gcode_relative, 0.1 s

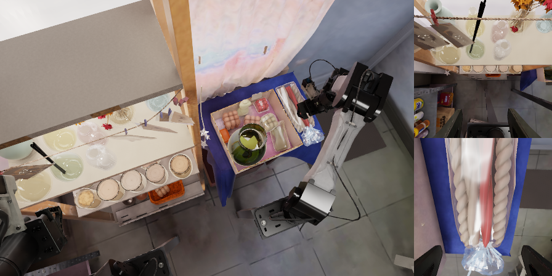R 312 -559 -273, 11 2 -99, 1 -100 -2, 92. L 171 270 255, 52 -1 -85, 0 -100 1, 54. Camera 70 -3 751, 26 -11 -96, -36 -93 1

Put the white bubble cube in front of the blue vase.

T1 G91 G1 X0.7 Y8.2 Z6.0 A0.2 B0.9 C-5.3 S86.9
T2 G91 G1 X0.0 Y0.0 Z0.0 A0.0 B0.0 C0.0 S54.8
